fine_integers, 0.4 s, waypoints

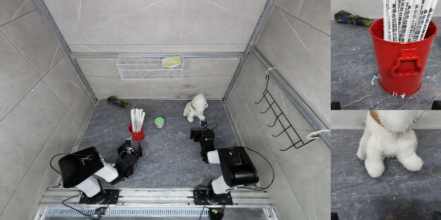R 381 -277 92, 93 5 -36, 4 -100 -2, 94. L 275 166 76, 96 8 -25, 7 -100 -6, 94. Camera -121 -57 886, 65 1 -76, 0 -100 -1
38116,-27679,9191,-25521,-294,-17584,9380,27549,16553,7648,-24175,-324,-18606,9380

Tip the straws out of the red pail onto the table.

38117,-27679,9192,-25520,-294,-17584,9380,27443,14208,7973,-23544,-1139,-19555,9380
